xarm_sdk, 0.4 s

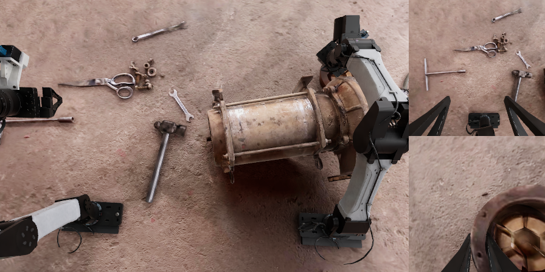R 549 -393 47, 38 -18 -91, -71 -68 -17, 26. L 275 427 296, 42 0 -91, -1 -100 0, 95. Camera 56 -3 882, 24 4 -97, 5 -100 -3
right.set_servo_cartesian([549.2, -392.9, 47.1, -169.7, -22.8, -50.1])
right.set_gripper_position(231)
left.set_servo_cartesian([275.2, 427.2, 295.6, 179.8, -25.0, -0.2])
left.set_gripper_position(850)

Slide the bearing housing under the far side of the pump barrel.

right.set_servo_cartesian([567.9, -340.8, 61.5, -162.6, -22.1, -50.9])
right.set_gripper_position(0)
left.set_servo_cartesian([275.1, 427.1, 295.6, 179.8, -25.0, -0.2])
